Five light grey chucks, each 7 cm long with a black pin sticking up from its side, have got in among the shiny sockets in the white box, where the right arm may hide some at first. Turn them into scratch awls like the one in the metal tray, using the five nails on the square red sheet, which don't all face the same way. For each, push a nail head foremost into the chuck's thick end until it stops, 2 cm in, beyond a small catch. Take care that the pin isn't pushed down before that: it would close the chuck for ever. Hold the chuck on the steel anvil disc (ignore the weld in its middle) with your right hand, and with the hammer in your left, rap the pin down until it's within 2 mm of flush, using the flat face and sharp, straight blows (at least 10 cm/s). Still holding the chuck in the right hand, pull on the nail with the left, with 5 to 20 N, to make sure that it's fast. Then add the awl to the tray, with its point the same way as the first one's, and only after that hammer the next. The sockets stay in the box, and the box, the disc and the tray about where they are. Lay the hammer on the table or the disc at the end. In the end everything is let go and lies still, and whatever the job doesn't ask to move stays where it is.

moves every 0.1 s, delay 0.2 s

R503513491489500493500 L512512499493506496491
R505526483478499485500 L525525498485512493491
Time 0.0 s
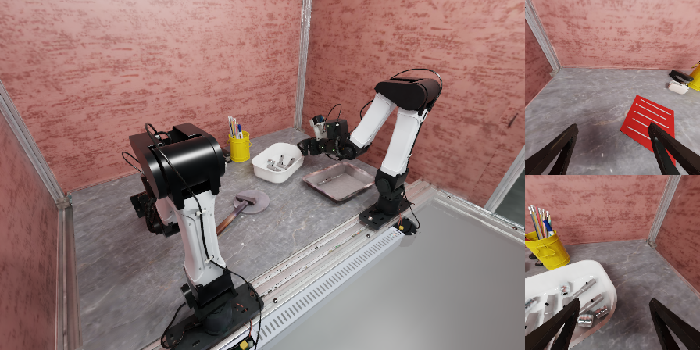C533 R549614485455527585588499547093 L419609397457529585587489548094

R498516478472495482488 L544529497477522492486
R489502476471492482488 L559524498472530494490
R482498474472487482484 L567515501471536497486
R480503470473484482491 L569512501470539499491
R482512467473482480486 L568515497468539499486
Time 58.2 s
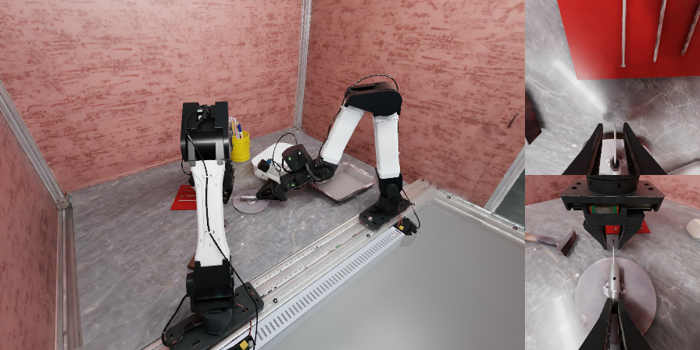C533 R498634419413550500500499600011 L465635416499600506499494600029

hold
hold
L500499501501500500471
L500499501501500500471
L500499501501500500489
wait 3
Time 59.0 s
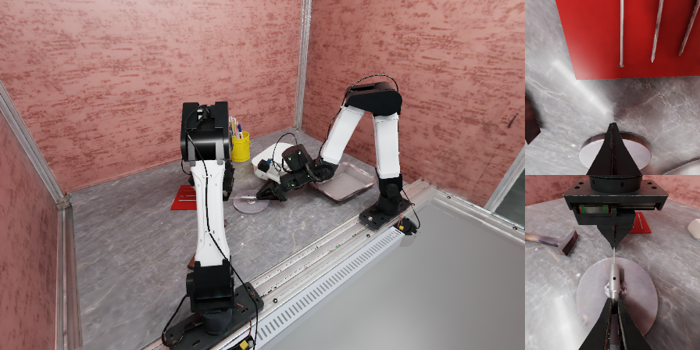C533 R498634419413550500500500600011 L465635416499600507499493600001

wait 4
R505507500499500497490 L493499500500499502500
R511514499498501494490 L485498500500498505500
R519524498497501489490 L473497501501497510500
R528535497496501484490 L462496501501496515500
R533541496496501482490 L457495501501495516500
R538547495495502479490 L450495501501494519500
R537546495495502479490 L451495501501494519500
R537545495495502480490 L452495501501494519500
R536544495496502480490 L452495501501494519500
R536544495496501480490 L452495501501494519500
R536544495496501480490 L452495501501494519500
R536544495495501480490 L452495501501494519500
R537544495495502480490 L452495501501494519500
R536544495495502480490 L452495501501494519500
R537544495495501480490 L452495501501494519500
R536544495496501480490 L452495501501494519500
R525529496497501487490 L470496500501496511500
R512514497498500495490 L487498499500498503500
R505506498499500498490 L497499499500499501500
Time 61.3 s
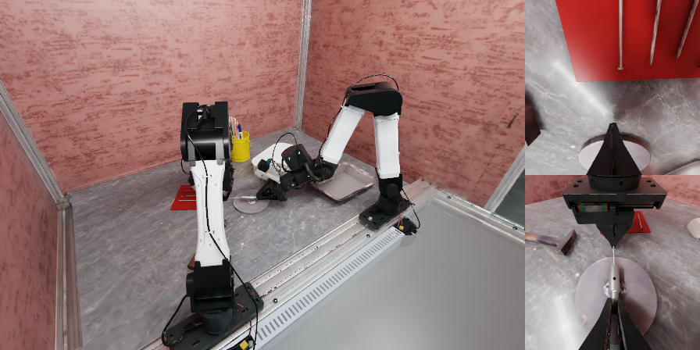C533 R498634419413550500500500600011 L465635416498600507499493600001

R499500498500499501490 L505500500500501498500
R499500498 L504500499500501498517
L504499499500500499517
L503500499500500499512
L502500499
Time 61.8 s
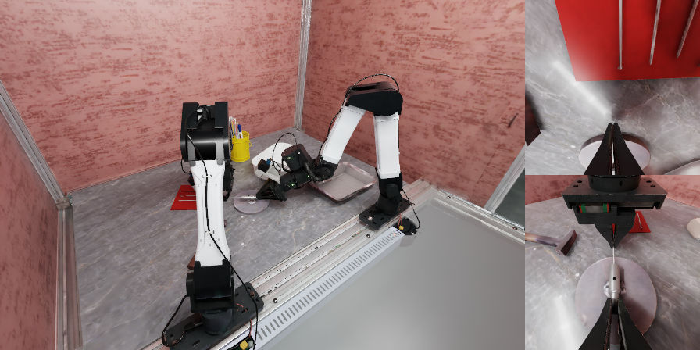C533 R498634419414550500500500600011 L465635416498600507499493600016

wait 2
R499502500
R498503500500500502490
R499508500 L498494497499500499500
R501514499500500499490 L494490494497500499500
R503516499 L480479493496500501500
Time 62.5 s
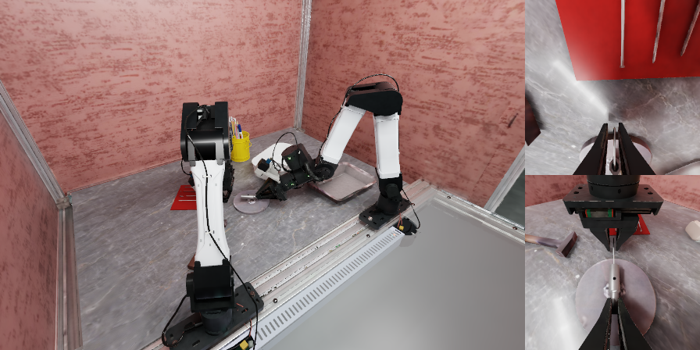C533 R498633419412548500500499600011 L465636416499600506499494600016

R504512499 L466469494496500502500
R504508500499500498516 L450463506498501508500
R504506500499500498516 L440465512497502515500
R506507499499500496513 L441473524496504521500
R508507498499500494500 L445487530494504524500
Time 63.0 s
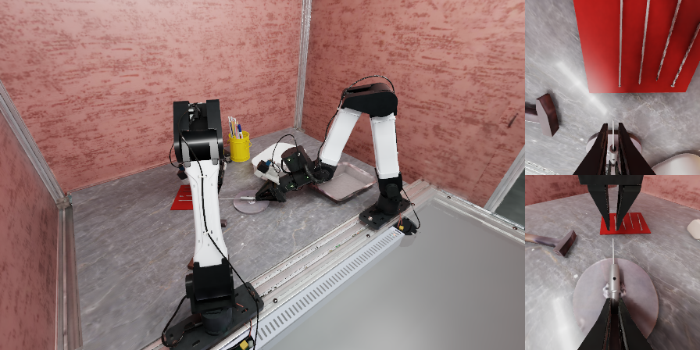C533 R497635419412548500500499600025 L453624418495600508497492600016

R514513498498501488500 L459501527494503519500
R518517498497501482500 L471506522495503514500
R523518497497501472500 L482506509495502509500
R526518497497501463500 L489505502496502506500
R528516496498501457500 L493507496495501504500
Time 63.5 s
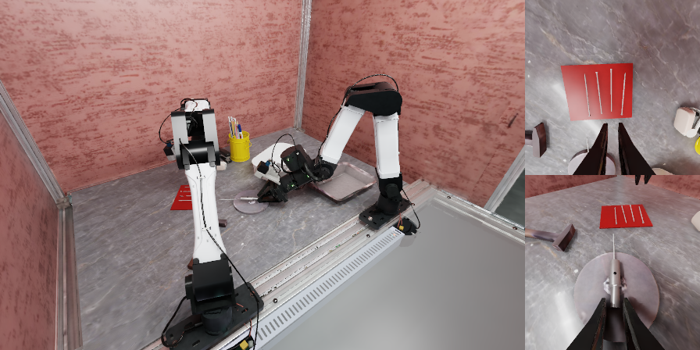C533 R500636419418557500500501600025 L439618432476596511501488599016

R531517494498500452500 L495508496495501503500
R535520492498499449500 L495508497496501503500
R539521493498499447500 L495508498496501503500
R539525493498499446500 L496507499497500502500
R541525493498499445500 L497506500
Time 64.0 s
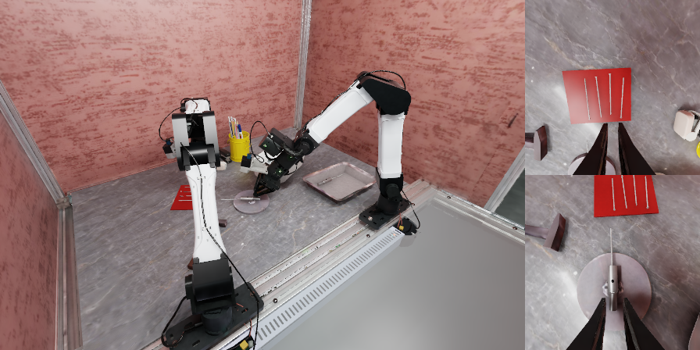C533 R495629420444583500502501600025 L438618431473596509502491600016

R533522493499499452500 L499503500
R527518494499499459500
R524518495499499470500 L500498501
R521519495499499478500
R522518496499499483500
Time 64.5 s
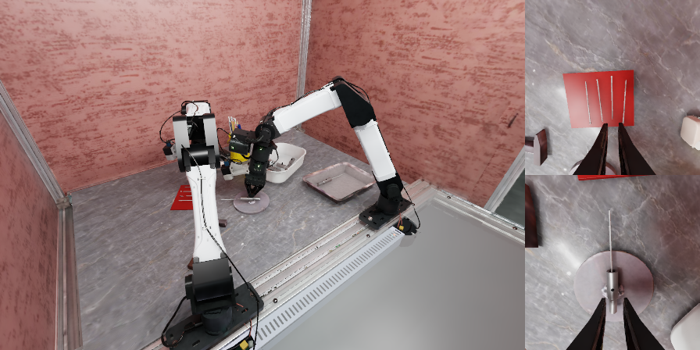C533 R492631420480598500501500600025 L437620431472596507502494600016

R519516496499499487500
R518514496499499489500
R517512495499499490500
R517512496499499490500
R517512496499499490500
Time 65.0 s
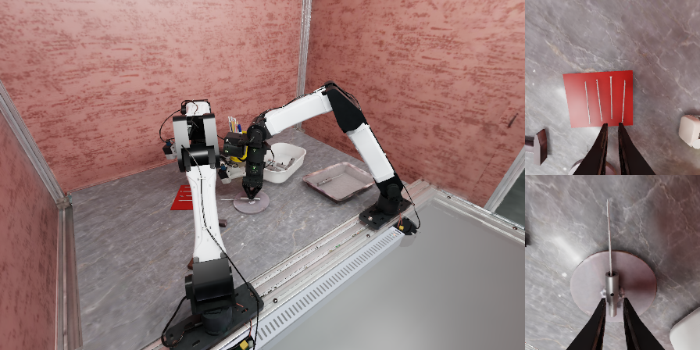C533 R493632420485599500501500600025 L437619432472596507502493600016

R515511496499499491500
R511507497500499494500
R506502498
hold
hold
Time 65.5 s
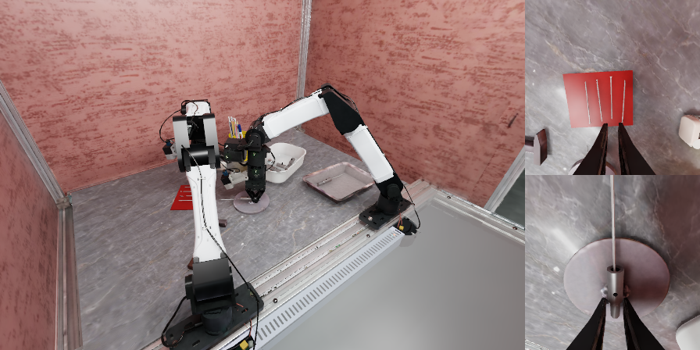C533 R496635419494600499500501600025 L437619432472596507502493600016

hold
hold
hold
R499499501500501501475
R499499500500501501475
R499499500500500501490
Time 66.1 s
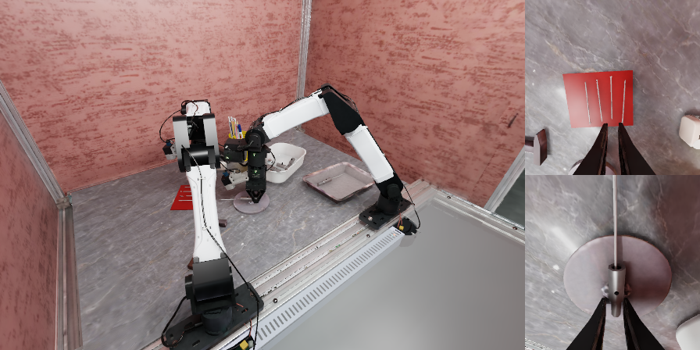C533 R497635419494600499500501600011 L437619432472596507502493600016

R499499500500501501490
R499499500500501501490
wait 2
R502496500499500499490
R505493499
R510482500499503497490
R514471501499506497490
R519454504500512498490
R519440507500517501490
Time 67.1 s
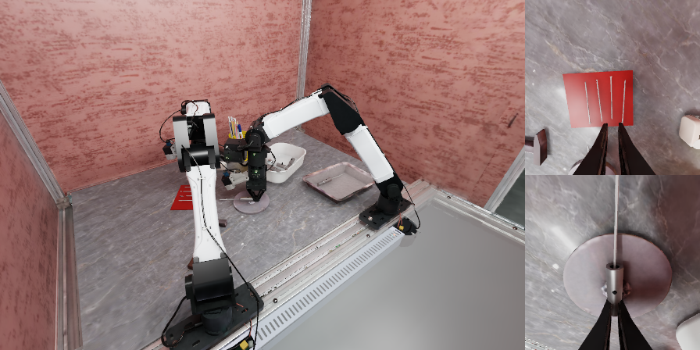C533 R499635419497600499501501600011 L437619432472596507502493600016

R521440511501526503490
R524448515501533504490
R533468518501543502490
R543486518500550500490
R549496518499555498490
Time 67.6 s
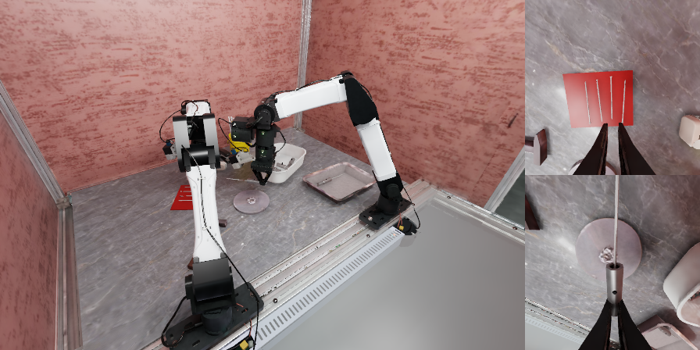C533 R505616421491600501529501596011 L437619432472596507502493600016

R547497519500558499490
R543495520501559501490
R542494520501560502490
R543494519502560501490
R543495519502560501490
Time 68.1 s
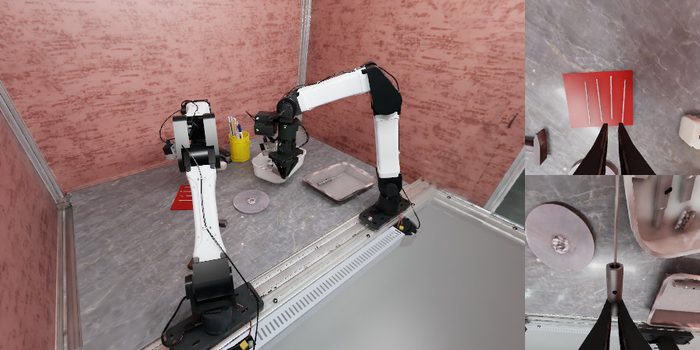C533 R525616426498600503583500556011 L437619432472596507502493600016

R544496518502560500490
R546497518502559500490
R546497519502559499490
R547498518502559499490
R545498518503559499490
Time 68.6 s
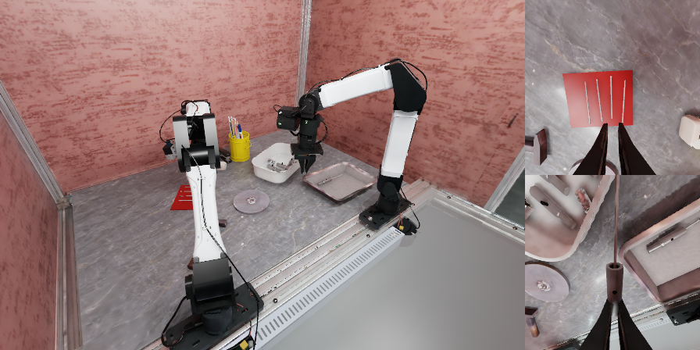C533 R541615433500600504599500487011 L437619432472596507502493600016

R546499518503558499490
R537505517503549500490
R530511517503541501490
R519521512503526500490
R512527509502515500490
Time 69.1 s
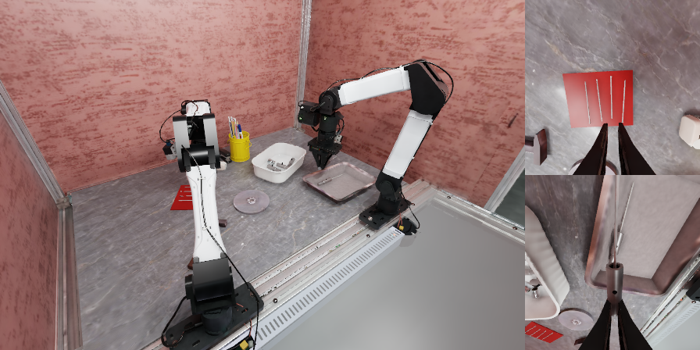C533 R556616439502600504570502429011 L437619432472596507502493600016

R509524504501508498490
R510519502500505497490
R507511502500503497490
R507507502500502497490
R506505502500502497490
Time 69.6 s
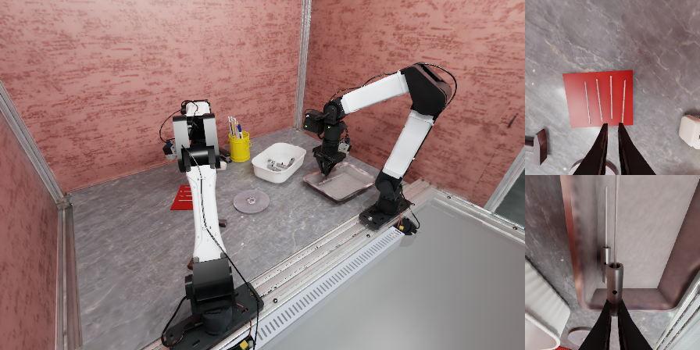C533 R559624440502600504562502421011 L437619432472596507502493600016

R507504501500502497490
R507504500499502497490
R508504500499502496490
R507503500499502497490
R506502500500501497490
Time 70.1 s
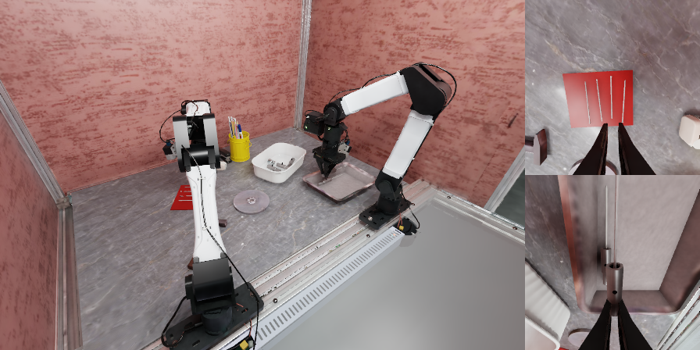C533 R559624441502600505561502421011 L437619432472596507502493600016

R504501499
R503500499
R502500499
R501500498
hold
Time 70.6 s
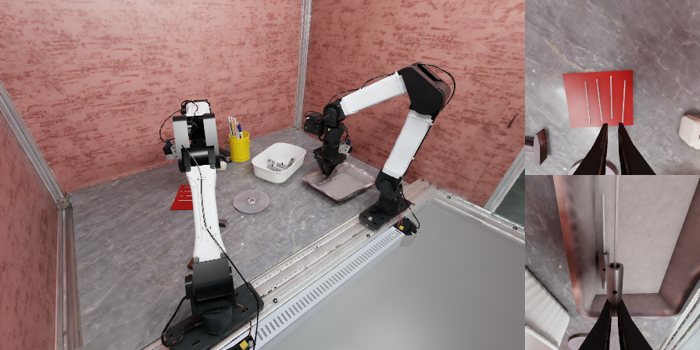C533 R560625441505600505560501420011 L437619432472596507502493600016

hold
hold
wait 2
R498503502500501501490 L496502504502500504500
R495506503501501502490 L493504507504500508500
R494513504502502502490 L490511507504499514500
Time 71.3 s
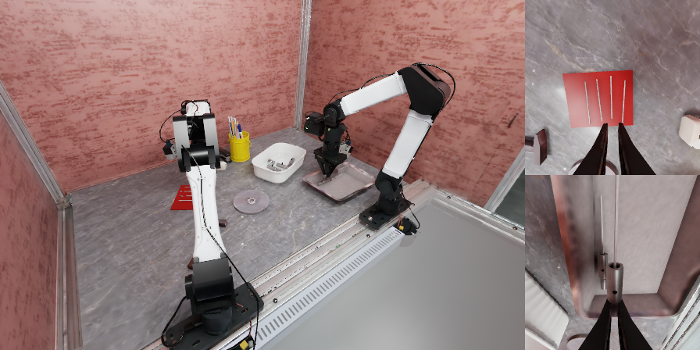C533 R560625441505600505560501420011 L437619432472596507502493600016

R492519504502502503490 L488512506505499518500
R492522505502503503490 L490509507506499520500
R492522505502502503490 L492503508508499520500
R492517504502501503490 L493497508508499517500
R493514504502500503490 L493494506508499514500
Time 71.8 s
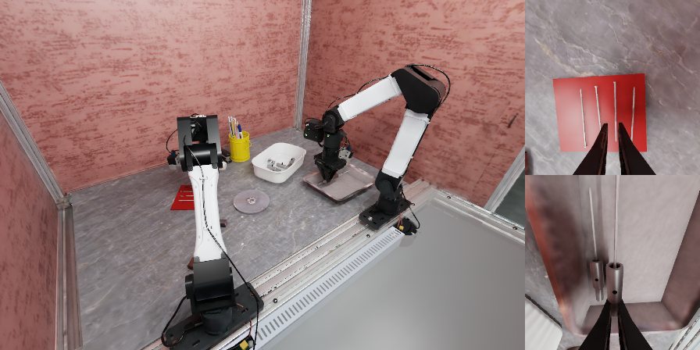C533 R561632440507600503557499418011 L436633430460591503504498600016

R493509503502500503490 L494491506507499509500
R495507502 L495491504506499506500
R495504502 L496495503505499504500
R494502502 L497498501504499503500
R493500503 L498499500503499503500
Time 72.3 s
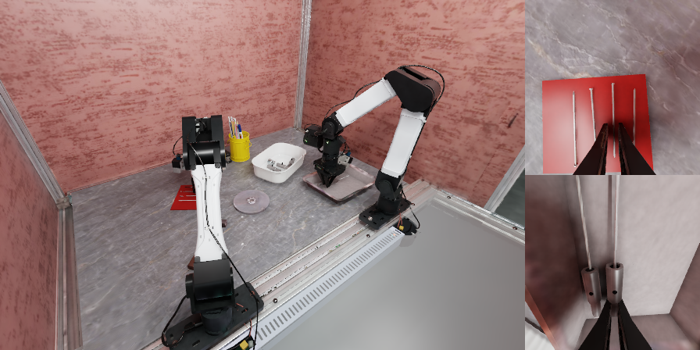C533 R562637440507600503557499418011 L436635431452587506504495600016

R493500503 L498500499
R494499502500499501514 L498500498
R495498501500499501510 L499500498
R496496501500499501508
R497493500500500501500
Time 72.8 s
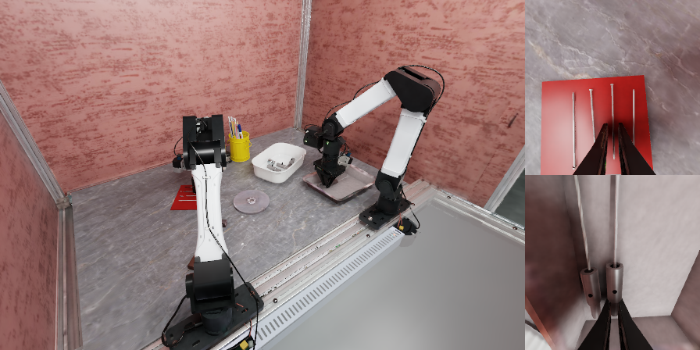C533 R561637440507600503557499418022 L436635431450586507505495600016

R500488498499500500500
R502482497498500499500
R494468500498500499500
R487456503498500499500
R472448510500499500500
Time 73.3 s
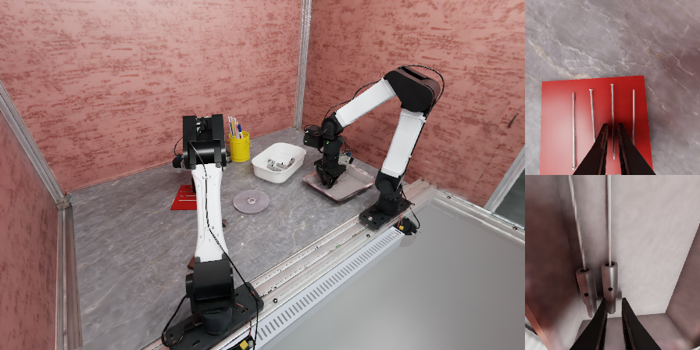C533 R562634439509600502557496418021 L436635431449586507505494600016

R463446513500498500500
R460458515501488500500
R462471515502479501500
R469485512503465500500
R470492512504454501500
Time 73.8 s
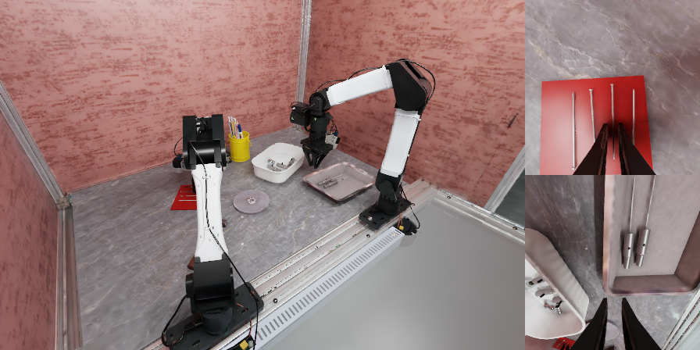C533 R545616447503600507563503423021 L436635431449586507505494600016

R470496513505446501505
R468496515505441502505
R465495517507439502506
R463494517508438503500
R462495516510438502500
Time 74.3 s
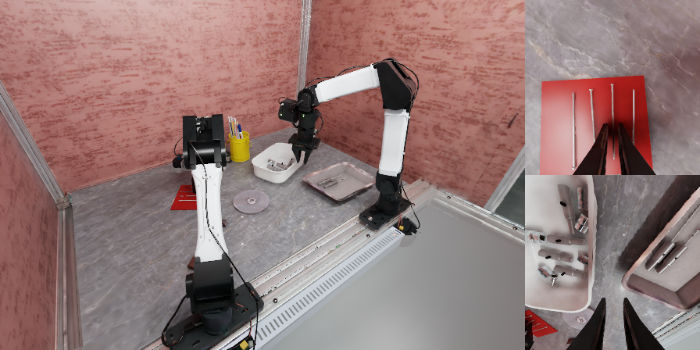C533 R536615450498599510595504470026 L436635431449586507505494600016

R461495516511438502500
R460495517511438502500
R460494518512438502500
R460498519511446502500
R460502518509454502500
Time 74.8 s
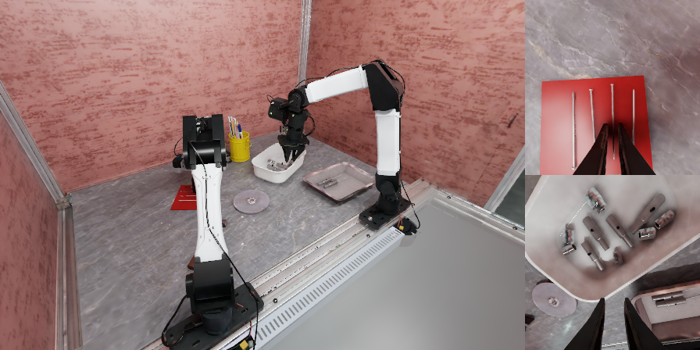C533 R526616454490599513591503541028 L436635431449586507505494600016

R466506514506468502500
R472507511504480502500
R480502507503488503500
R484497506503493504500
R486493505503495505500
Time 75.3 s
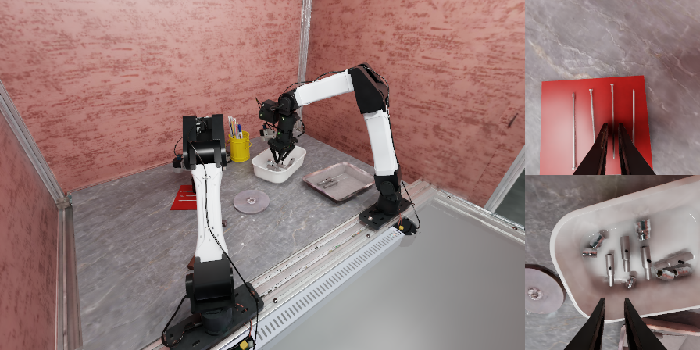C533 R518620458488598514571499571028 L436635431449586507505494600016

R487493505502496505500
R487493504502497505500
R488493504502497504500
R489494504501498504500
R492497502501498503500
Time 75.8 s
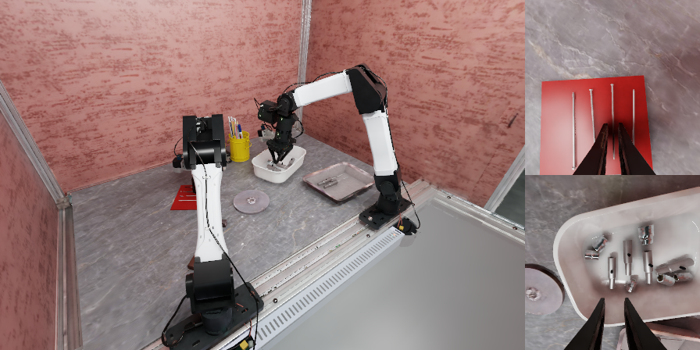C533 R517620459486598515569499573028 L436635431449586507505494600016

R496500500
R499502499
R500503498
R501503498
R501502498
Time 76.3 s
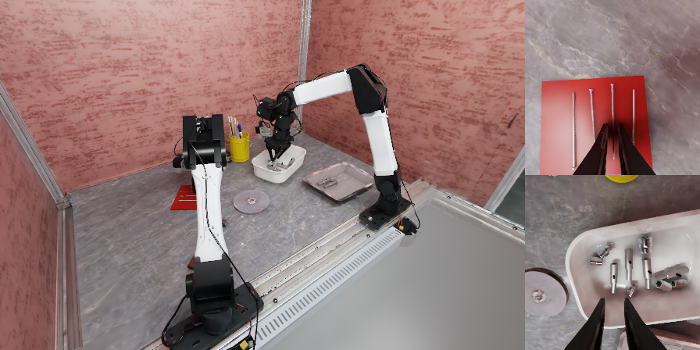C533 R514618460483597516567500574028 L436635431449586507505494600016

R501501498
R501501498
R502501499
R502501499
R502501499
R502501499
R502501499
R502501500
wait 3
R497510502501502502500 L500500498500500499484
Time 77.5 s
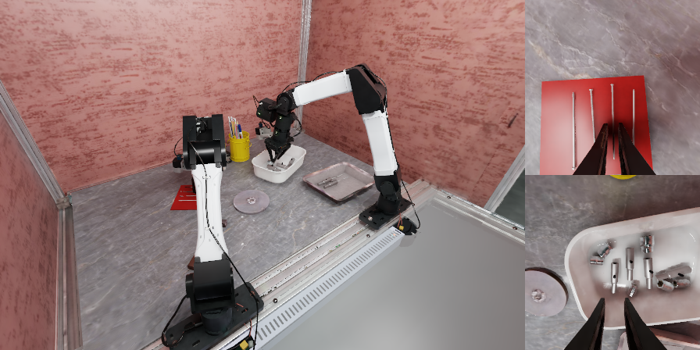C533 R515619460483597516567500574028 L436635431449586507505494600016

R493520505502502503500 L500499499500500499484
R498529502501503501500 L501499500500500499495
R500533500500504500500 L501498501
R500524500500503500500 L501497500
R498513501 L501496500
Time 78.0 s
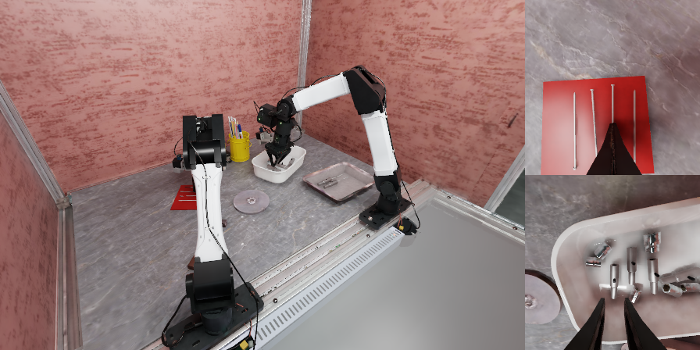C533 R516627459484597515568500573028 L436635430449586507505494600001

R494502503 L501491498500500499500
R494499503 L502485496499500499500
R496499502 L503475498499502497500
R497499501 L504464499499504496500
R496503502 L504462502498515492500
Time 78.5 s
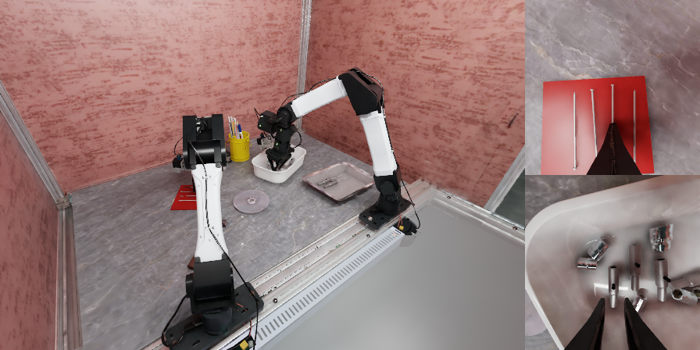C533 R516630459484597516569500572028 L436635430450586507505495600001

R495507503501501502500 L503462504497526490500
R495514503 L502469499493538487500
R497519502 L502478494489546485500
R501520499500500499500 L504486490486551484500
R503518498 L505489488485554484500
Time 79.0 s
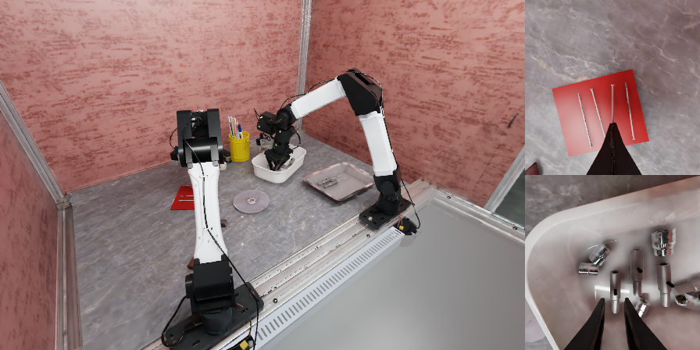C533 R514633460482597517570501572028 L436627430465593512531499595001

R502511499 L507489485484556483500
R501506500 L507486484484557483500
R500503501500500500472 L506483488486556483500
R500502501499500499472 L505487490486556483500
R501502500499500499486 L504497493489557484500
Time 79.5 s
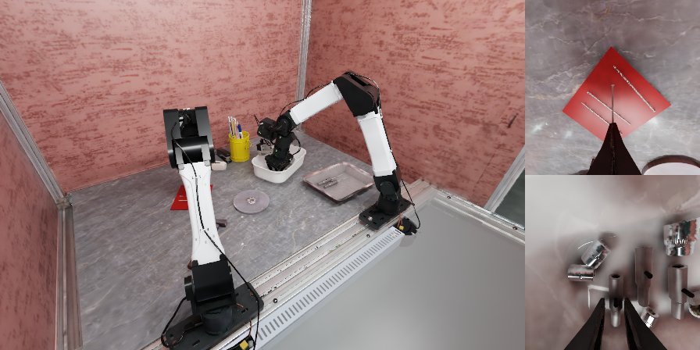C533 R515637459482597516570501572015 L435625429493599508580501560001

R501502500499500499486 L504504495491557485500
R505496498498500497486 L504503496501557486500
R510490496497500495490 L504499501510557487500
R511474496497500495490 L506496497515557486500
R510457497497500496490 L505486498520556485500
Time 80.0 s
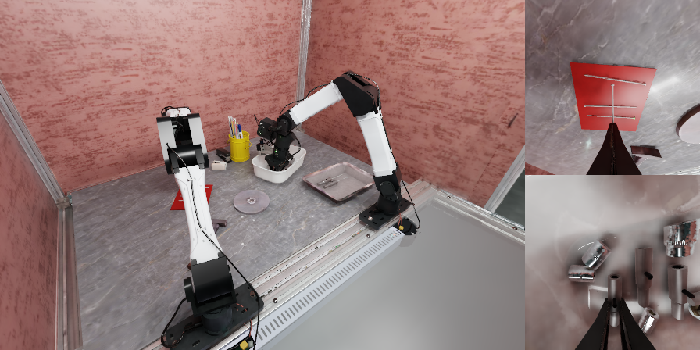C533 R515636459484597515570500572015 L436629430513599499599487500001

R502444498499498499490 L507480498522556484500
R496435498501496503490 L509479497523556484500
R487442484502485505490 L510480494523556483500
R481452472502476506490 L511481491522556482500
R474468454501464504490 L510481490522555482500
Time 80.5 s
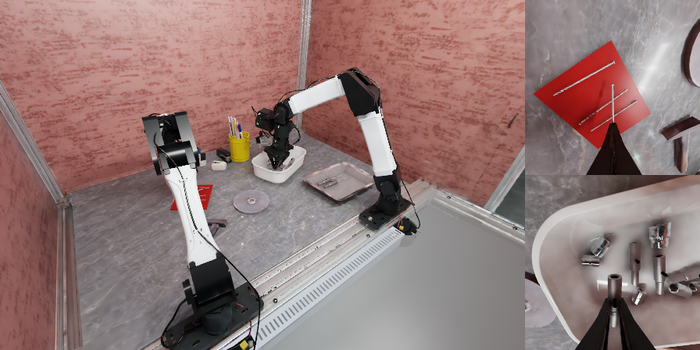C533 R515623458486598514568500573015 L438629426533594502576475440001

R470478444500457504490 L509484492521554483500
R468481443501455504490 L507494495518546487500
R467482446501455505490 L505501497514538490500
R466491453502463506490 L507499497509526492500
R467503458502471506490 L507496498506516494500
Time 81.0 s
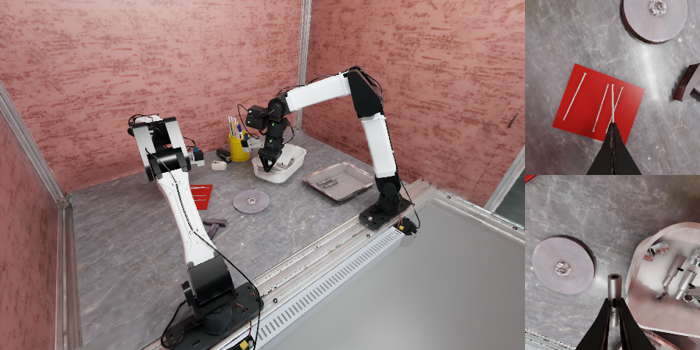C533 R505618438480598504526501597015 L438625424546589500527486405001

R473520463502482504490 L509494496503508494500
R476528467501490503490 L509494496501504495500
R485526475500495502490 L508494496501503495500
R492521482500498500490 L508495496500502495500
R496510492 L507495497500501495500
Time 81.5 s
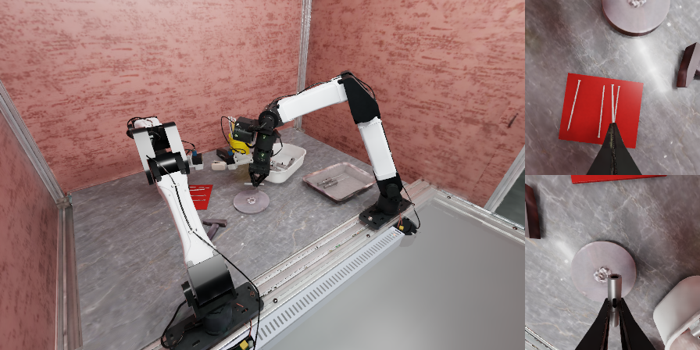C533 R495626422478597500500500600015 L438625424547588499514491401001

R497502498 L504496498500500497500
R498499501 L502497499
hold
hold
hold
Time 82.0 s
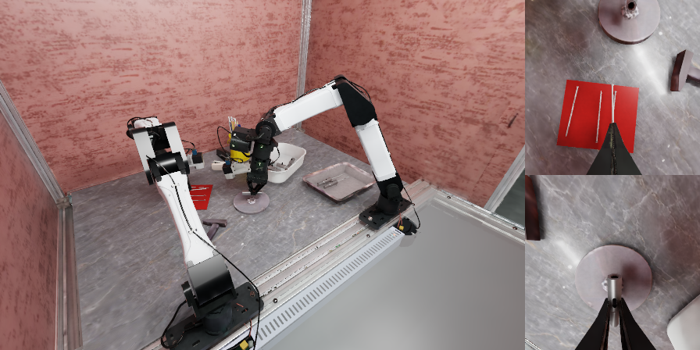C533 R494629420478598499500501600015 L440624424551586498513490401001

hold
R500498501
R499497500
R499497500
R499497500
